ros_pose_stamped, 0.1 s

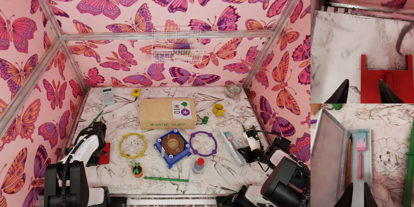R 245 -378 39, 59 30 -75, 28 -95 -15, 18. L 188 403 62, -5 50 -86, 99 11 1, 48. Camera -128 62 880, 64 1 -77, 0 -100 -1
right_pose: {position: {x: 0.2448, y: -0.3775, z: 0.0387}, orientation: {x: -0.929, y: -0.108, z: -0.332, w: 0.122}}
right_gripper: {position: 0.0184}
left_pose: {position: {x: 0.1885, y: 0.4032, z: 0.0618}, orientation: {x: -0.643, y: -0.720, z: -0.177, w: 0.192}}
left_gripper: {position: 0.0477}

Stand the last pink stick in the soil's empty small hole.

right_pose: {position: {x: 0.2641, y: -0.3776, z: 0.0261}, orientation: {x: -0.929, y: -0.111, z: -0.338, w: 0.103}}
right_gripper: {position: 0.0196}
left_pose: {position: {x: 0.1887, y: 0.4032, z: 0.0619}, orientation: {x: -0.643, y: -0.720, z: -0.177, w: 0.191}}
left_gripper: {position: 0.0470}
